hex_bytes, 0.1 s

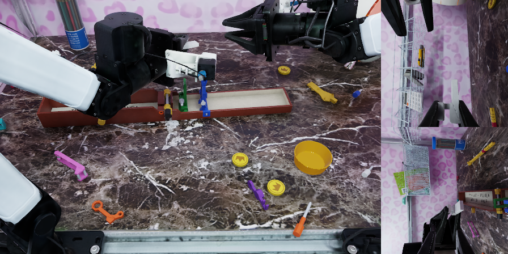R 72 312 567, -89 20 42, 20 98 -5, 22. L -23 346 571, 52 15 84, -3 99 -16, 23. Camera 540, -2 72 70, 100 2 0

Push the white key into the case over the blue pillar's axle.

7FC80982781F7F781EC53800807801800800800D20
